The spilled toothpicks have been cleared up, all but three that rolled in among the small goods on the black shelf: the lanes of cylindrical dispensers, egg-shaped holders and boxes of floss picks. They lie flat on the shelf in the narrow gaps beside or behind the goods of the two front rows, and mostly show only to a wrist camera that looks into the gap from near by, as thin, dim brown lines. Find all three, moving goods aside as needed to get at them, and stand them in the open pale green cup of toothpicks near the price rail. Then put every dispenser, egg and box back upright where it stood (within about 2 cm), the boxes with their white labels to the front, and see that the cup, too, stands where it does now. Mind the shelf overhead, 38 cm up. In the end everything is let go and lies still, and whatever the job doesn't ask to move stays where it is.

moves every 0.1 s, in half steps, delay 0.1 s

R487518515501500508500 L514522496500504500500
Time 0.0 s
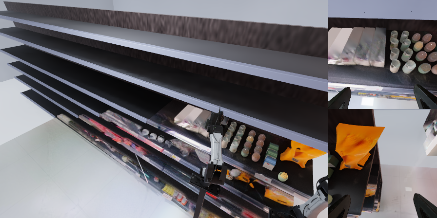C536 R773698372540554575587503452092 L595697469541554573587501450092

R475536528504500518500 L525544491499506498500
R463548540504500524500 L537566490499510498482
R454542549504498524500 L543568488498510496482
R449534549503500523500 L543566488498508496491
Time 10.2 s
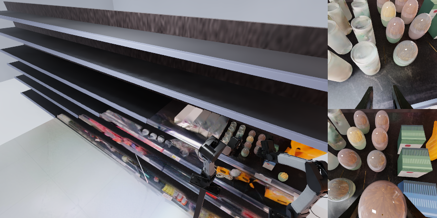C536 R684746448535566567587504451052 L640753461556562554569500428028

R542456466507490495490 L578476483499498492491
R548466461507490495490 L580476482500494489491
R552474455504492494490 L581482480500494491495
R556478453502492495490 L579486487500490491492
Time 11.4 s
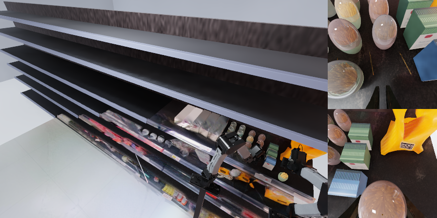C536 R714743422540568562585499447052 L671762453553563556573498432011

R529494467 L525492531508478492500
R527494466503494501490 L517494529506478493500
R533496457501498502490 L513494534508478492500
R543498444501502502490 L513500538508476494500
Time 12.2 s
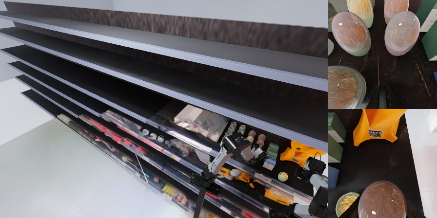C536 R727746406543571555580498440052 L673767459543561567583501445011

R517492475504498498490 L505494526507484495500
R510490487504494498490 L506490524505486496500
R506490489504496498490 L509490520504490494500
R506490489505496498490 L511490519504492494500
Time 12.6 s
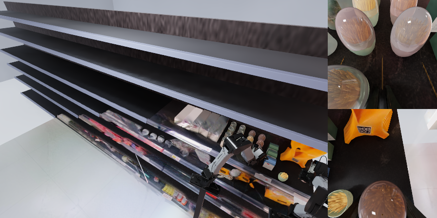C536 R731747401544572554579498438052 L672769461539560569586503449011

R508490488505498498490 L509494516504492494500
R509490490505498498490 L509496516504492494500
R507490490505496498490 L507496516502492495500
R507490490505496498490 L506496515502492495500
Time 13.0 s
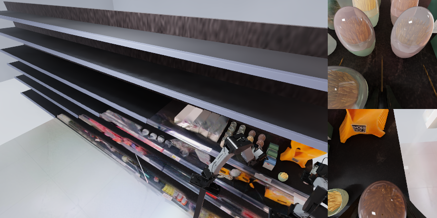C536 R733748398544572553577499437052 L673770461539560570586503449011

R506488493505496498490 L506496515502494495500
R502488499505496498490 L506492515502494495500
R499488503505494498490 L506492513503494497500
R497488503505494498490 L506492513503494497500
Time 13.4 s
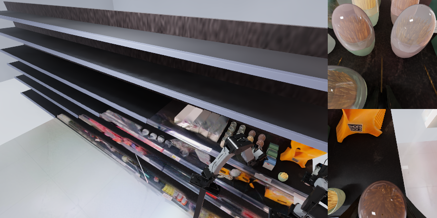C536 R734748396545572553577499436052 L673771461539559570586502450011

R497488503504496498490 L504492514503494497500
R499488503504496498490 L504492514503494497500
R499488503 L506490513503494497500
R501490502 L509490509
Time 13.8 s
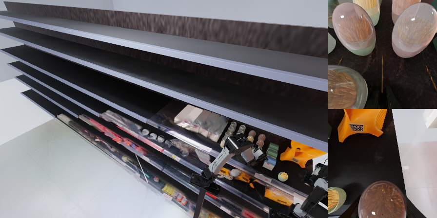C536 R733747396544572554578499437052 L673771462539559571587502450011

R502492504 L505492507
R501496502
R501496502
R503496501
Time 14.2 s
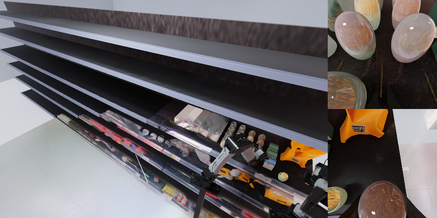C536 R733747396544571555578500438052 L674769463539558572588502452011

R503496501
R503496501
R503496501
R503496501
R503496501
R503496501
R503496501
R503496501
R503496501
R503496501
R503496501
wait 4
L500506500
L500510500
L498514501
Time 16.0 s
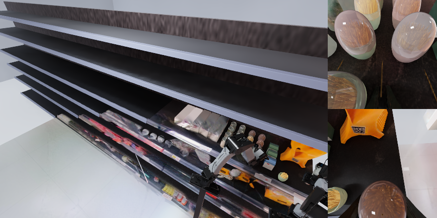C536 R733746397544571555578500438052 L674770462538558572588502452011

L499512503
L499512503
L497514503
L496512500
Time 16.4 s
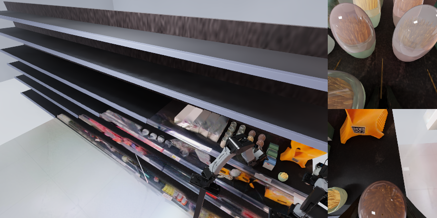C536 R733746397544571555578500438052 L674772463538558572588502452011

L495512498
L495512498
L493512499
L495512498
L495512498
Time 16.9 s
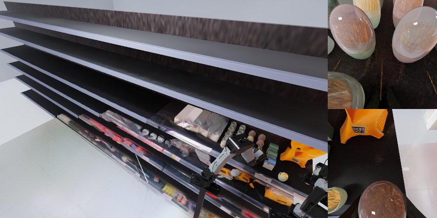C536 R733746397544571555578500438052 L675772463539557573588501452011

L492512497
L492512497
L492512497
L492512497
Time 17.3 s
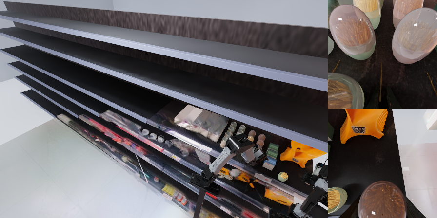C536 R733746397544571555578500438052 L675772463539557573588501452011

L492512497
L492512497
L494510496
L494510496
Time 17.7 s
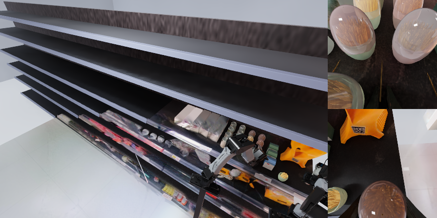C536 R733746397544571555578500438052 L675772463539556573588500452011

L494510496
L494510496
L492510497
L492510497497500503489
L492508497497500503489
L499508494
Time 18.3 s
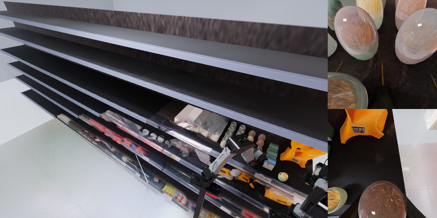C536 R733746397544571555578500438052 L674772464538556574588502453001

L501508493
L501506493
L501508493
L501508493
L501494493
L501480493
L503464483494502496500
L508450474492500492500
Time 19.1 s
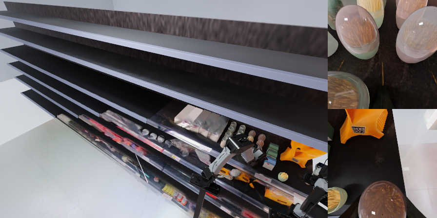C536 R733746397544571555578500438052 L673772464537557573588503453000

L517430453487496481500
L526412436483490471500
L549390424479490457500
L569370424477490442500
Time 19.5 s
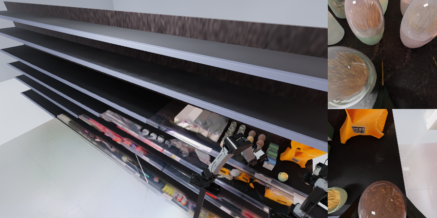C536 R733746397544571555578500438052 L668771457531566568589504455000

L573374452484490444500
L582366457480490441500
L585366449475490443500
L577378457482494449500
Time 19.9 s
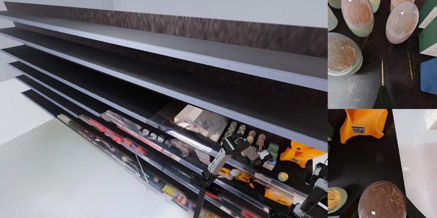C536 R733746397544571555578500438052 L672764449536570561591488460000

L584372452478494446500
L581376447471494449500
L574384454478496455500
L579384447473496453500
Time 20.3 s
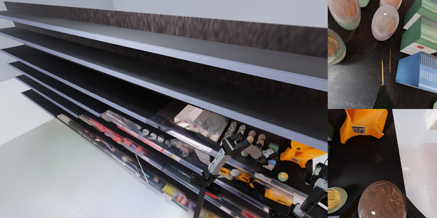C536 R733746397544571555578500438052 L679758443542574553590472466000

L577388442465494456500
L586392432459494457500
L588402426455494458500
L580424428452494466500
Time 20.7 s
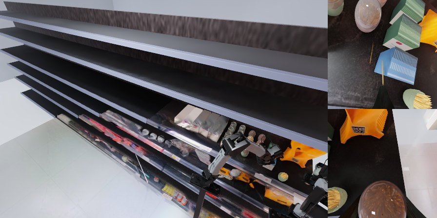C536 R733746397544571555578500438052 L686751436548577541588458476000

L573442428451494474500
L567450429453494477500
L563448430455494478500
L560444434456494480500
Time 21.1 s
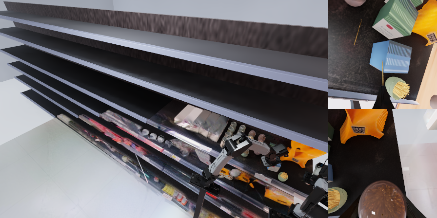C536 R733746397544571555578500438052 L692751428550583524587451491000

L559444437457492482500
L556444438458492484500
L554444439459490486500
L550444441461490487500
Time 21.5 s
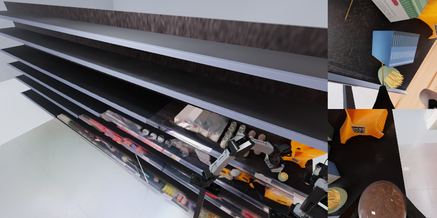C536 R733746397544571555578500438052 L695752421547588508587452506000

L548444446464490488500
L542444455474494485500
L540444458476494486500
L538444461479494487500
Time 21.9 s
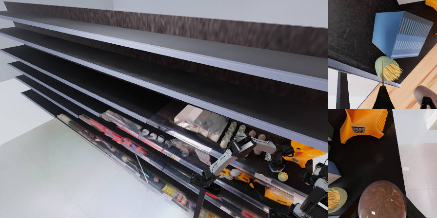C536 R733746397544571555578500438052 L698752416545589497588456519000

L537444466484494488500
L536446467484494488500
L536446467482494488500
L535446469485496487500
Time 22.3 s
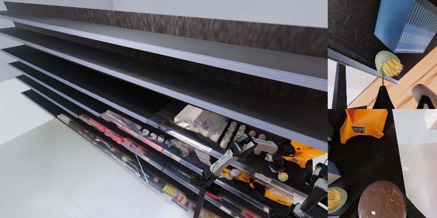C536 R733746397544571555578500438052 L699752414543590490588460526000

L535446469485496487500
L535446469484496489500
L534446474488496488500
L532448479492498486500
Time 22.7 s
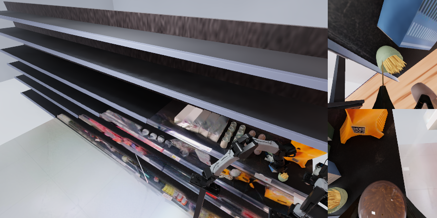C536 R733746397544571555578500438052 L699752411542590484588465531000

L529448483496498486500
L528446485500500485500
L529446487500500485500
L529446487500500485500
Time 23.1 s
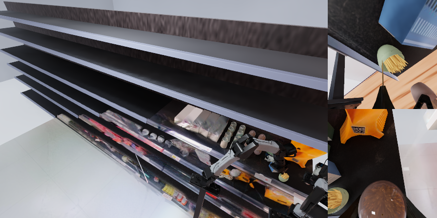C536 R733746397544571555578500438052 L700751411542589482588466533000

L523454488501500487500
L512472488500500491500
L505482491
L505482498
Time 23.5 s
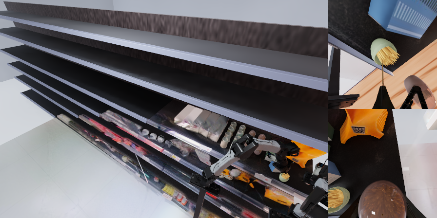C536 R733746397544571555578500438052 L703748409545587482586462533000

L503482501
L503484501
L503484501
L501486502
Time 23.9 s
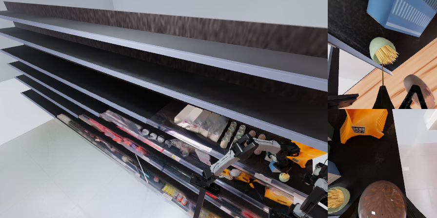C536 R733746397544571555578500438052 L703747409546587482586462534000

L501486502
L499490503
L498494501
hold
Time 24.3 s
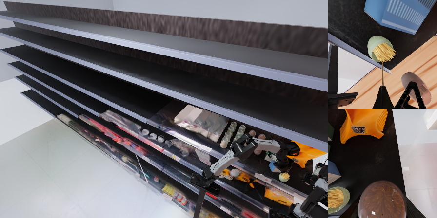C536 R733746397544571555578500438052 L703745409547586482585460534000

L498504501
L498506501
L498506501
L498506501
L498506501
L498506501
L498506501
L501522497
L505536496
L500538496
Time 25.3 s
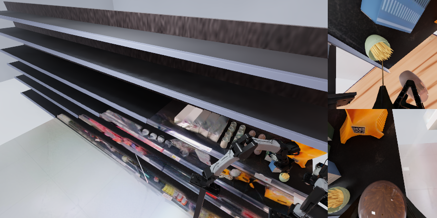C536 R733746397544571555578500438052 L705745409549585482584458533000

L495548493500502509500
L498552495500500509500
L498560495500500509500
L495566493499500512500
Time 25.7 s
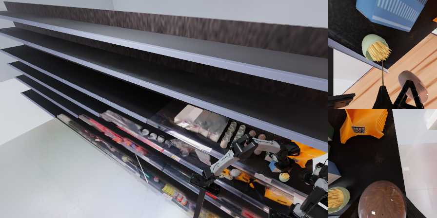C536 R733746397544571555578500438052 L706745408551584482584456533000

L493568494499500513500
L494570496499500513500
L494574496499500513500
L494576496498500514500
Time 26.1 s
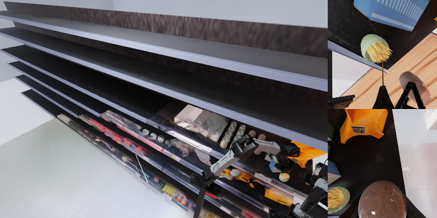C536 R733746397544571555578500438052 L706747408552584482583455532000

L492570497498500514500
L490562498499500513500
L490556498499500513500
L490554498499500513500
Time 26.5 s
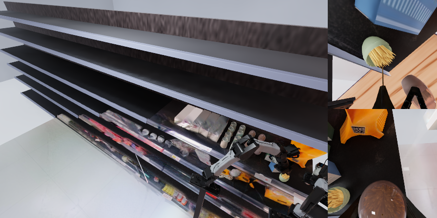C536 R733746397544571555578500438052 L707750408551584482584456532000

L490552498499500513500
L490552498499500512500
L492544497499500512500
L495526498499500507500
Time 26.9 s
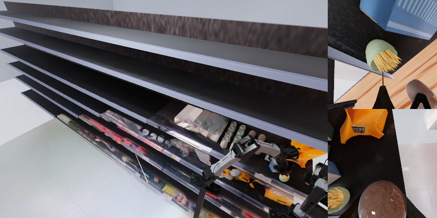C536 R733746397544571555578500438052 L706754408548586482585459533000

L497510499
hold
hold
hold
L500498500500498500516
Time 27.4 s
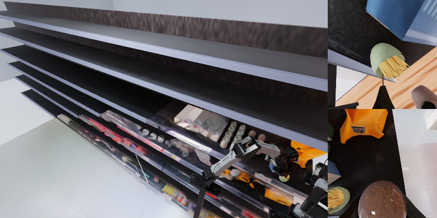C536 R733746397544571555578500438052 L706757407546587481586461533000

L500498500500498500516
L500498500500498500511
hold
hold
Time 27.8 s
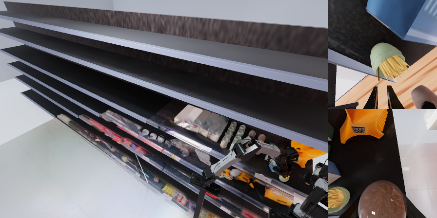C536 R733746397544571555578500438052 L706757407546587481586461533016

hold
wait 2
L495480502
L489462505
L484460509507508495500
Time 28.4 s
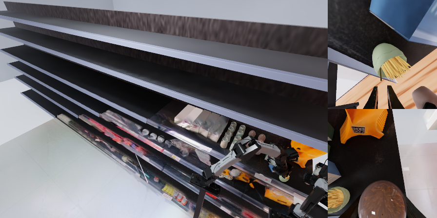C536 R733746397544571555578500438052 L704757407544588481587463533016

L485454515511514486500
L469456529520524480500
L455464542525532478500
L444472557533534481500
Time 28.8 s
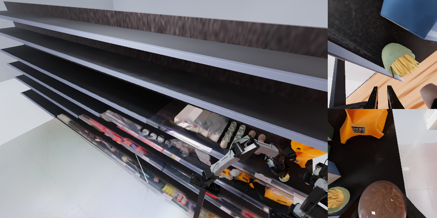C536 R733746397544571555578500438052 L699757407544588482589461526016

L442480572539534480500
R484488518504492498490 L445480579544534481500
R470476535507482495490 L445478579547532482500
R453464551510474493490 L452474574547528483500
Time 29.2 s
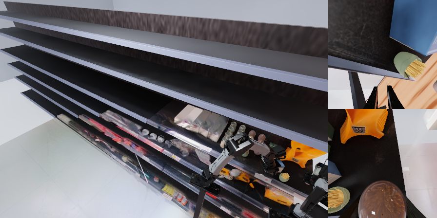C536 R733746397543571555579500439052 L688758415547588489588454505016

R443450560514470492490 L458472569544524485500
R443448558515470494490 L465472564540522487500
R438452558515470495490 L467472563539518489500
R431458557514468498490 L466472561539516489500
